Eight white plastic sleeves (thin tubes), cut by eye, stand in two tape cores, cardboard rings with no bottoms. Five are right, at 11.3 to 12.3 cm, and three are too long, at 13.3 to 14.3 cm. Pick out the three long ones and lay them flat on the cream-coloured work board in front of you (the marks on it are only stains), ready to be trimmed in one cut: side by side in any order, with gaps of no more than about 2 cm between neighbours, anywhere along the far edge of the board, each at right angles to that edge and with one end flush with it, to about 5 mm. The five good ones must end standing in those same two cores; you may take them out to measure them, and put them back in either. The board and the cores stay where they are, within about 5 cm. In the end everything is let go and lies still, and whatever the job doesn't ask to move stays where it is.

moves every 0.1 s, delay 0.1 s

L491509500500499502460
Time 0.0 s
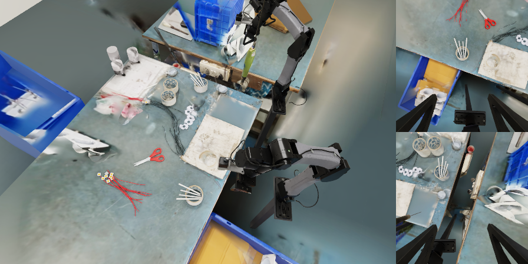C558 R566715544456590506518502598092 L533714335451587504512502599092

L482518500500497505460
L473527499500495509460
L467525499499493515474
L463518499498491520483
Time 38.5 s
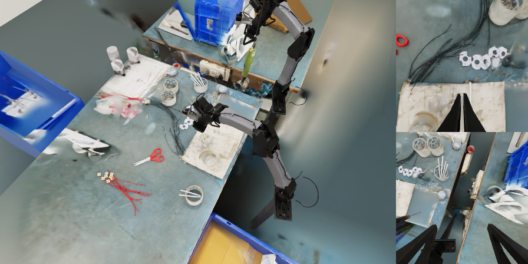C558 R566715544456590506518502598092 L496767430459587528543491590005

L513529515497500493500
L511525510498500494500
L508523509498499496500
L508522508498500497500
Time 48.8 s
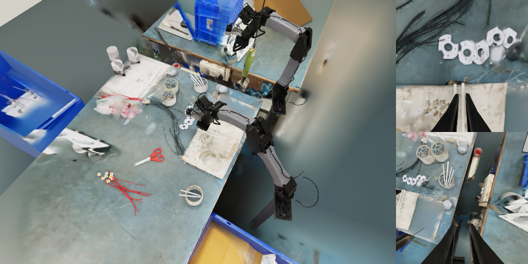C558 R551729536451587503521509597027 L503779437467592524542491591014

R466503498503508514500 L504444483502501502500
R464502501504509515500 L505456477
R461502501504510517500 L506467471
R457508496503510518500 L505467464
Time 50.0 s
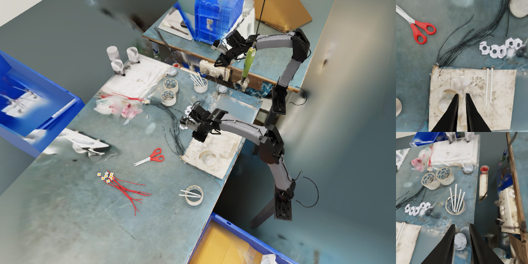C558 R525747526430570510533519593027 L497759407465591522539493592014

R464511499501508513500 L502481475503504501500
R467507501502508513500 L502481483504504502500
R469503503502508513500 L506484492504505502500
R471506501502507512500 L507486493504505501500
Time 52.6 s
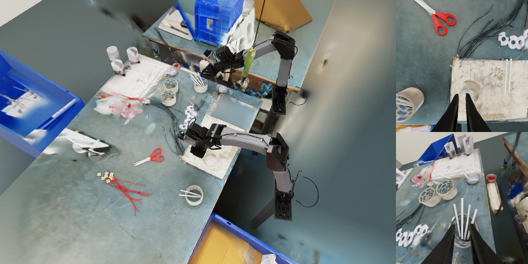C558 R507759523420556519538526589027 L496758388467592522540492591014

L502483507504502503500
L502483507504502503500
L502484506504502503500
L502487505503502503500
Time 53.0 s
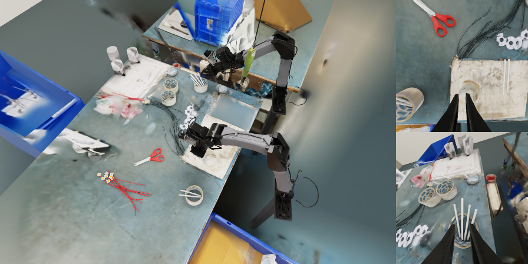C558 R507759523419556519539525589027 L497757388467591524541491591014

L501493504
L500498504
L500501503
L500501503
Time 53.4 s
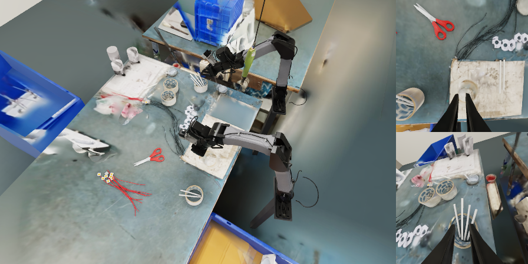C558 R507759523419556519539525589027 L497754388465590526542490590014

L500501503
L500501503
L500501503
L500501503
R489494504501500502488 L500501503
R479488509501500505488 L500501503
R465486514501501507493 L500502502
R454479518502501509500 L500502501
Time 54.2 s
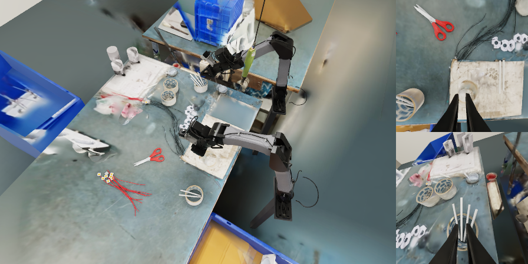C558 R504762524420557519539525589015 L497754389465590526542490590014

R455476519502501510500 L501502501
R463484515501501508500 L501502500
R471494511500501506500 L501502500
R478502507500500504500 L501502500
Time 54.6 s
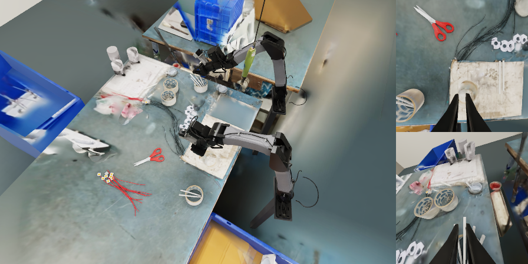C558 R493761527417553520538526589015 L496754389464590526542490590014

R482505507 L501502500
R486499505500500503500 L501502500
R486494505500500504500 L501502500
R487491504501500504500 L501502500
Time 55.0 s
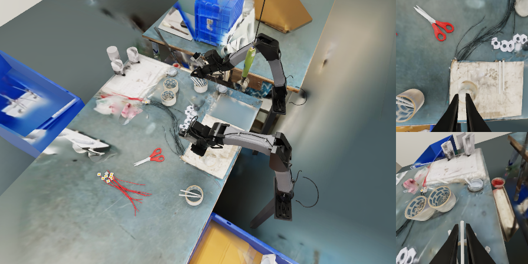C558 R490768528419555519539526588015 L496754389464590526542490590014

R487491504501500504500 L501502500
R489491503500500503500 L501502500
R491492502500500502500 L501502500
R493492502500500501500
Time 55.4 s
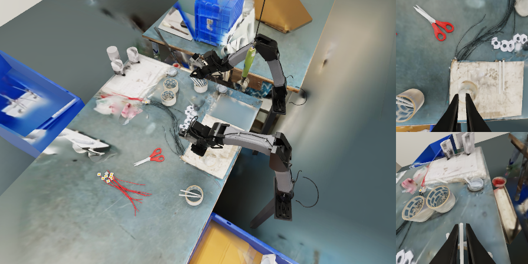C558 R489769528419555519539526588015 L496754389464590526542490590014

R495495501500500500500
R496497501500500499500
R496497501
R496497501
R496496501
R496496501
R496496501
R496496502
R496496502
R497497501
hold
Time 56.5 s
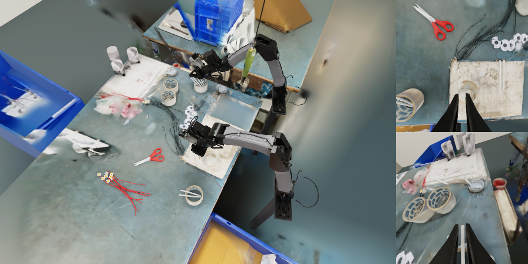C558 R488768528418555520539527588015 L497754389465590526542490590014

hold
hold
hold
hold
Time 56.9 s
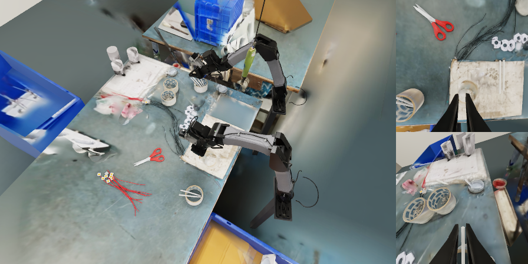C558 R488768528419555520539526588015 L497754389465590526542490590014

hold
hold
hold
hold
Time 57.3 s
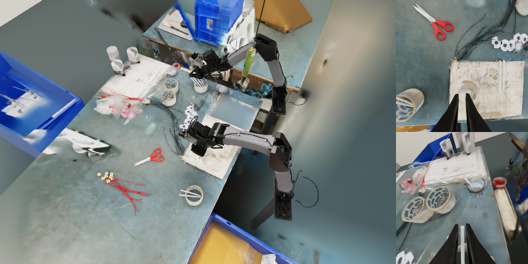C558 R488769528420556519539526588015 L497754389465590526542490590014

hold
R500499501500500500495
R500499501500500500495
R500499500500500500495
R500500500500500500495
R501500500500500500495
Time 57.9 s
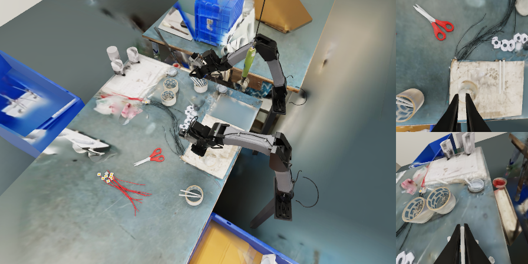C558 R488768528419556519539526588007 L497754389465590526542490590014

R501500500500500500495
R501500500500500500495
R501500501500500500495
R496488503500500500507
R492476506
R494455509499500500500
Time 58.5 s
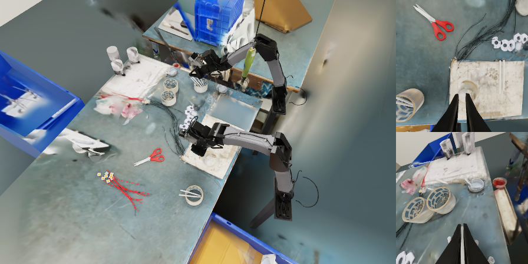C558 R487767528420556519539526588006 L497754389465590526542490590014

R501442511498501498500
R524442512496502495500
R545439514494503493500
R557447514493505493500
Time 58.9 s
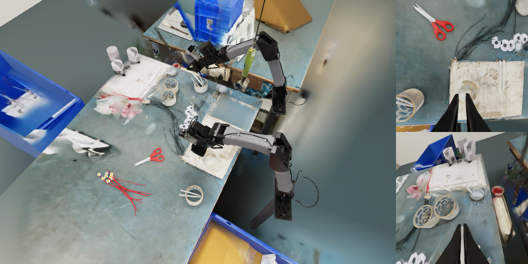C558 R486755530422559519541526587006 L497754389465590526542490590014

R557457512492505494500
R555471506491504494500
R542487501492502495500
R545495499492502494500
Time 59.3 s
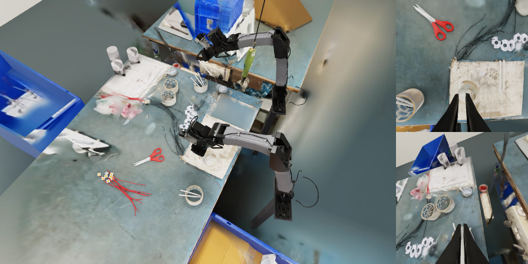C558 R501740536426564522548528583006 L497754389465590526542490590014

R549498498491502493500
R556497498491503493500
R546492498493503496500
R546491496493503497500
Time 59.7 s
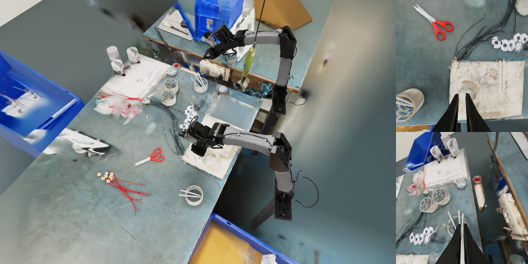C558 R513740537431570521554529579006 L497754389465590526542490590014

R548494494493503496500
R555498494492504494500
R545498494493504496500
R545497492494504496500
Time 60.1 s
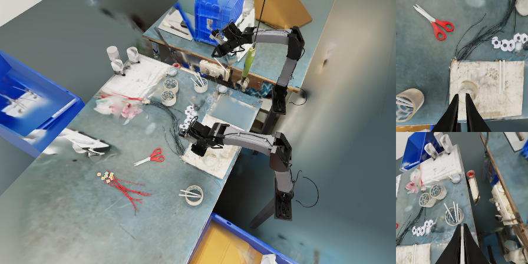C558 R523738536435573521558530576006 L497754389465590526542490590014

R548499490494504496500
R555500490494506495500
R545498492495505496500
R545496492497505497500
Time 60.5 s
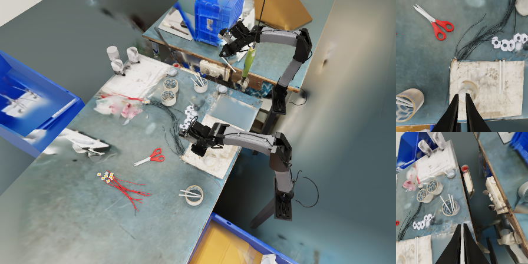C558 R537736535438576522563530572006 L497754389465590526542490590014

R548498492498506496500
R556500491498508495500
R546499493499507496500
R545497493501507496500
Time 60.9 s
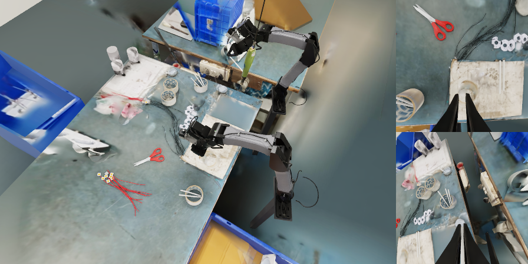C558 R546733533440577524566530569006 L497754389465590526542490590014

R547498492502507495500
R554497490503508494500
R545498493503507495500
R544496490505506496500
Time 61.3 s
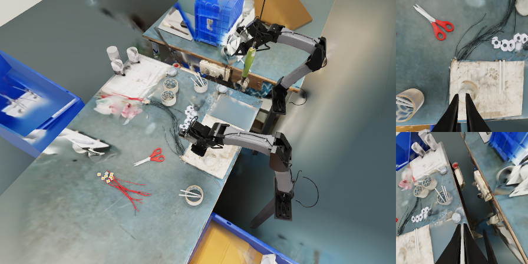C558 R557729530442576529569527567006 L497754389465590526542490590014

R544498487506505495500
R549495483508504495500
R539496485507502496500
R535495481508498497500
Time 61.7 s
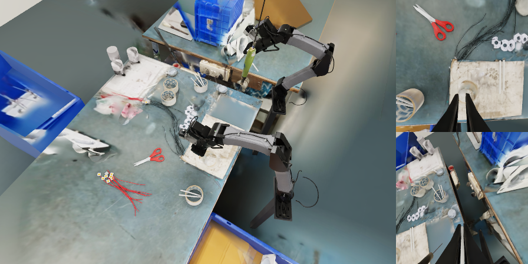C558 R567724527444574537572521566006 L497754389465590526542490590014

R531495476509494497500
R530493473509492498500
R528491470510487500500
R525490468510484500500
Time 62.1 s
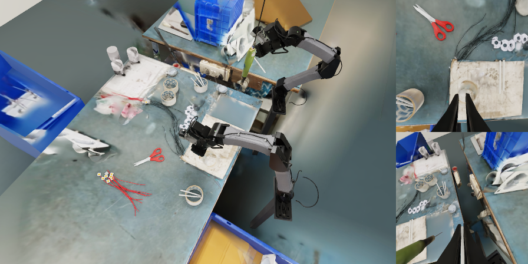C558 R574719519440570538566516574006 L497754389465590526542490590014

R519491466510480500500
R516490467509478501500
R515488470508479502500
R513489470507478503500
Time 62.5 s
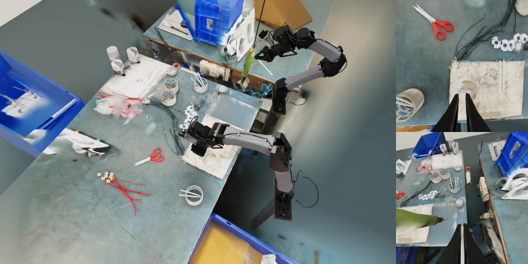C558 R578715505429565526544512589006 L497754389465590526542490590014

R513489469507477503500
R513490471506477503500
R512491472506477503500
R512492472505477503500
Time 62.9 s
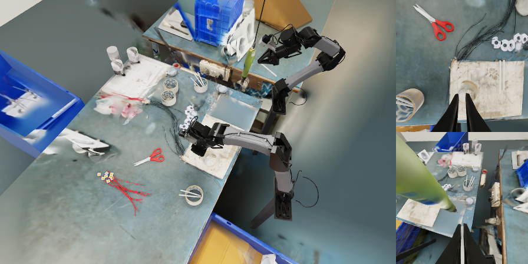C558 R579712493422563508517509598006 L497754389465590526542490590014

R511494469505476502500
R510494468504476502500
R506498466505478499500
R501503464506481497500
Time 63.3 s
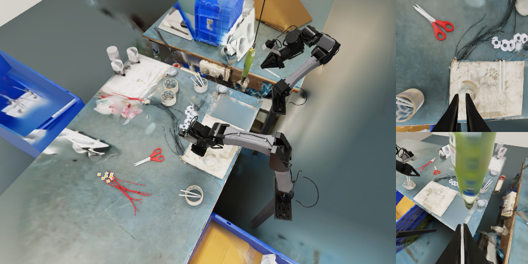C558 R582710481422562487489507599006 L497754389465590526542490590014

R498506471506486496500
R492513475507493494500
R488514478507498493500
R485516473507499492500
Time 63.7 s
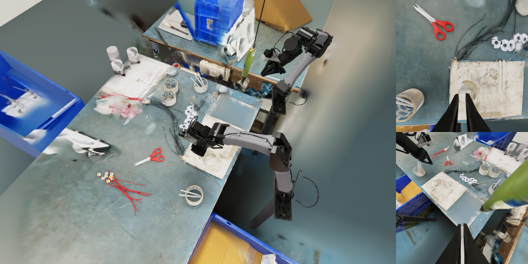C558 R580713470429568481475500597006 L497754389465590526542490590014

R488511482505500495500
R485514486505504495500
R482515487505508495500
R477517484505509494500
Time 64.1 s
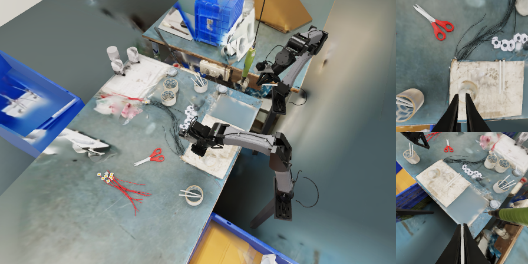C558 R575720462438577488473494596006 L497754389465590526542490590014

R473521485506512493500
R471525488507514493500
R473522492506514495500
R472517497504516497500
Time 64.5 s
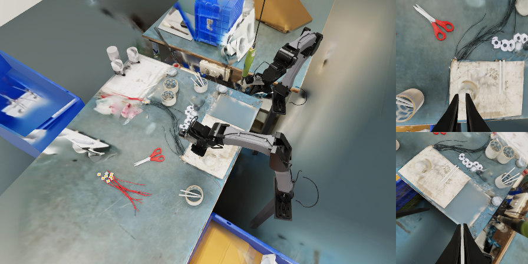C558 R567731455448585502480486597006 L497754389465590526542490590014

R470518499504517497500
R470519502504517497500
R468522504504518496500
R467522505504518496500
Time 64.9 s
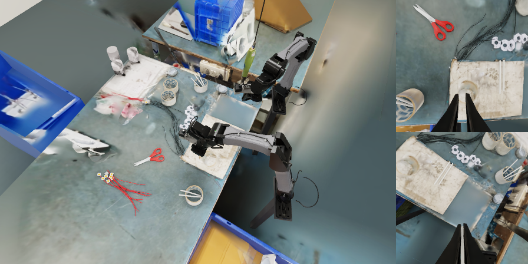C558 R558739452455588514491481598006 L497754389465590526542490590014

R466521506504518497500
R466523508503518497500
R467523509502518497500
R465522509501519497500
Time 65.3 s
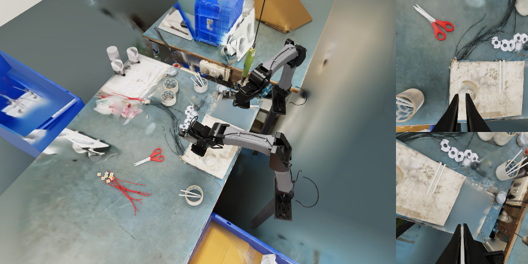C558 R545748450464590524508477597006 L497754389465590526542490590014

R475515509500514498500
R476515508499513498500
R474515507497513498500
R466518505495515498500
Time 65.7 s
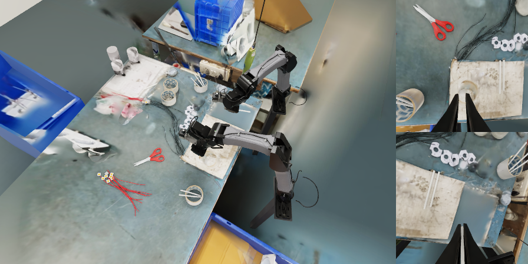C558 R536753450468591527519478596006 L497754389465590526542490590014

R477518506496512497500
R478519505495511497500
R475518502494510498500
R466520501492511499500
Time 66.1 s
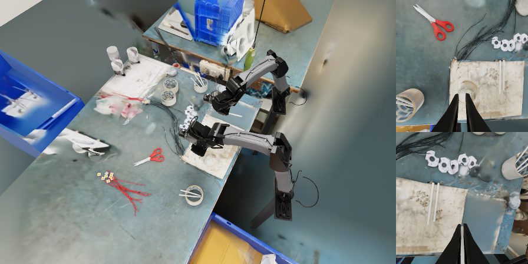C558 R526759450471592527529482594006 L497754389465590526542490590014

R476519504494509498500
R479524504495508498500
R477525501494507499500
R471527498493507500500
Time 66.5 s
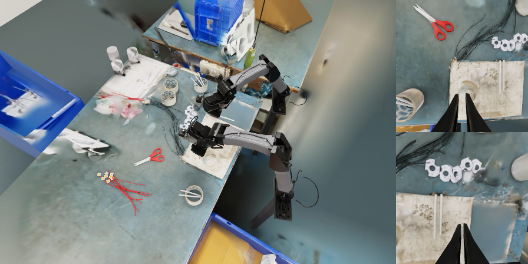C558 R517765449473593524537487592006 L497754389465590526542490590014

R476524500494506500500
R482523502496505499500
R486520502497504499500
R486518501497503500500
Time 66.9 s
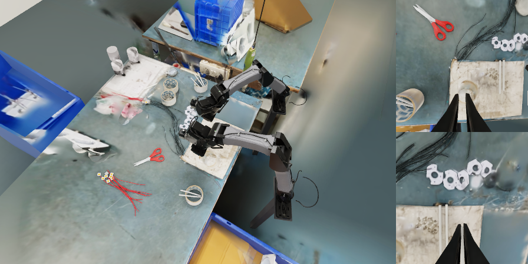C558 R510772448474594522540490591006 L497754389465590526542490590014

R489519503498503499500
R491517504498503499500
R492514504498503499500
R493512505498503499500
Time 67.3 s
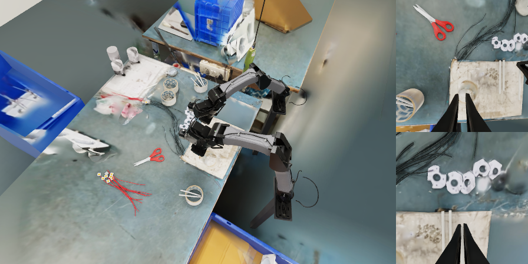C558 R507777446474594521541491591006 L497754389465590526542490590013

R493511505498503499500
R493511506498503499500
R494512506499503499500
R496511506499503499500
